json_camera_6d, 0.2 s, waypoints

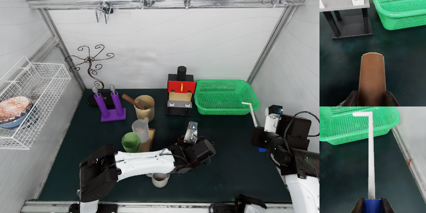R 384 101 607, 19 -12 97, 97 18 -17, 22. L 138 148 721, 21 -29 93, 97 18 -16, 33. Camera 792, -1 -65 -76
{"right": {"position": [0.384, 0.101, 0.607], "rotation": [0.156, -0.976, -0.153, 0.969, 0.181, -0.169], "gripper": 0.022}, "left": {"position": [0.138, 0.148, 0.721], "rotation": [0.125, -0.940, -0.317, 0.970, 0.184, -0.161], "gripper": 0.033}}

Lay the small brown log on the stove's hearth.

{"right": {"position": [0.383, 0.101, 0.607], "rotation": [0.159, -0.976, -0.150, 0.969, 0.183, -0.167], "gripper": 0.000}, "left": {"position": [0.110, 0.072, 0.730], "rotation": [0.106, -0.929, -0.354, 0.981, 0.155, -0.115], "gripper": 0.000}}
